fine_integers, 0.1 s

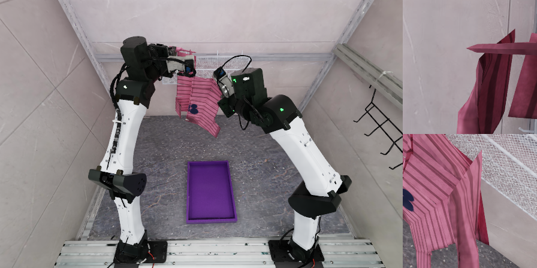R 428 -24 439, 88 22 -41, 40 -81 43, 11. L 544 162 548, 92 -39 5, 3 -4 -100, 11. Camera -51 68 801, 64 0 -77, -1 -100 0
42829,-2439,43917,23617,9137,16241,1140,54376,16177,54842,-9838,14493,-15433,1135

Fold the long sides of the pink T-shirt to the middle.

46190,-4578,43872,20984,10346,14999,0,55529,17743,53190,-10648,14281,-14395,0
